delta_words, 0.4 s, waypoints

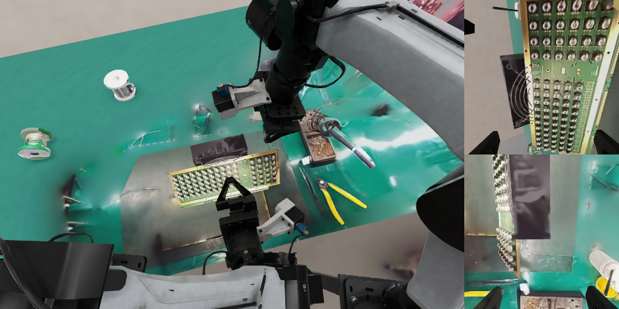R 48 400 248, -22 97 -7, -21 3 98, 77. L -17 458 108, -19 42 89, 8 91 -41, 90. Camera 563, -4 91 41, 100 4 0

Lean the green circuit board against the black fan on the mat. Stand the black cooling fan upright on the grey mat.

R left 3 up 9 near 2 tipaway 1 ccw 1 tipleft 1 open 1 L left 2 up 8 near 15 tipnear 1 ccw 1 tipleft 1 open 1
